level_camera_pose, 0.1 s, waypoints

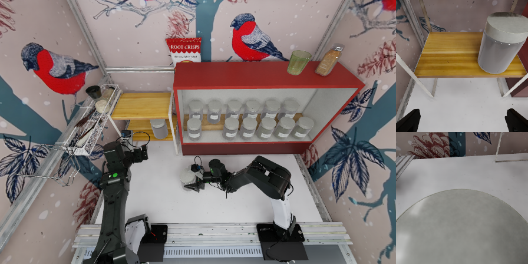R -56 810 363, -95 31 8, 9 3 100, 80. L -292 626 441, -1 44 90, 100 -1 1, 91. Camera 883, 0 76 65, 100 0 0
R486702341405531508509503600080 L427656360499544590600499501091

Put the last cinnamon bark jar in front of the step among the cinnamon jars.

R486697341404528508509501600074 L427656360499544590600500502092
